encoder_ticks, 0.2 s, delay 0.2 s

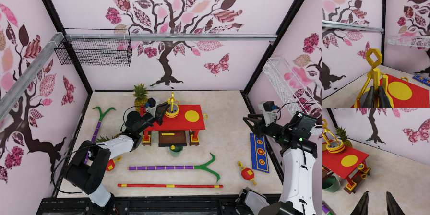R joints -32 60 58 -38 -57 -34, 296 -321 299, 80 50 -34, 53 -85 0, 28. L joints -26 94 47 58 25 -5, 388 30 279, 60 -78 17, -79 -61 0, 8. Camera -118 65 880, 63 -1 -77, -1 -100 0
1681,2727,2710,1621,1395,1665,28,1749,3118,2582,2710,2331,1996,8

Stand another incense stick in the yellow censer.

1681,2727,2710,1621,1395,1665,29,1751,3133,2572,2735,2333,1995,4
